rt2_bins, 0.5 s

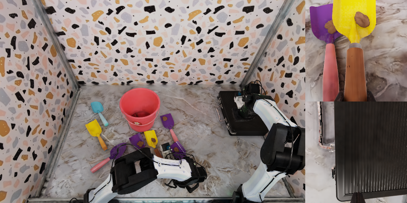R 397 -405 120, 30 -17 -94, 2 -98 18, 0. L 197 15 49, 66 41 -63, 40 -90 -16, 22. Camera -132 58 876, 65 0 -76, 0 -100 0

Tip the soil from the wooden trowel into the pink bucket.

0 128 128 128 128 128 128 255 127 128 130 128 129 128 255
